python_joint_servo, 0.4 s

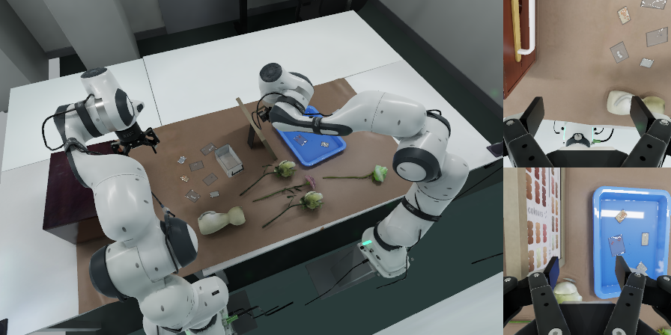R joints 23 10 11 -95 -23 108 33, 574 -118 273, 26 -23 -94, 11 -96 26, 64. L joints -1 0 -2 -93 -1 85 -5, 517 429 326, -16 -2 -99, 12 -99 0, 88. Camera -121 250 1150, 48 -18 -86, -35 -94 0
right.servo_j([0.407, 0.168, 0.189, -1.651, -0.402, 1.893, 0.577])
right.gripper.move(0.064)
left.servo_j([-0.011, -0.006, -0.030, -1.631, -0.016, 1.482, -0.085])
left.gripper.move(0.088)

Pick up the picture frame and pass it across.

right.servo_j([0.561, 0.400, 0.198, -1.415, -0.611, 1.870, 0.768])
right.gripper.move(0.063)
